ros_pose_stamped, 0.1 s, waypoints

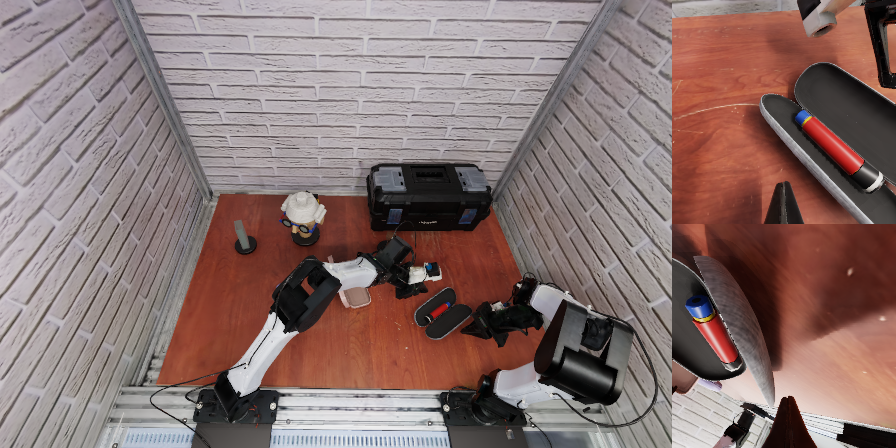R 185 -304 52, 6 57 -82, -75 -51 -41, 0. L 309 -207 52, -7 -81 -58, -100 10 -1, 0. Camera -116 73 900, 62 -1 -78, 1 -100 2
right_pose: {position: {x: 0.1850, y: -0.3043, z: 0.0522}, orientation: {x: -0.865, y: 0.402, z: 0.100, w: 0.285}}
right_gripper: {position: 0.0000}
left_pose: {position: {x: 0.3093, y: -0.2066, z: 0.0520}, orientation: {x: 0.596, y: -0.659, z: 0.312, w: 0.337}}
left_gripper: {position: 0.0000}

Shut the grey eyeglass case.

right_pose: {position: {x: 0.1894, y: -0.3013, z: 0.0295}, orientation: {x: -0.866, y: 0.401, z: 0.091, w: 0.284}}
left_pose: {position: {x: 0.3078, y: -0.2031, z: 0.0243}, orientation: {x: 0.593, y: -0.662, z: 0.309, w: 0.338}}
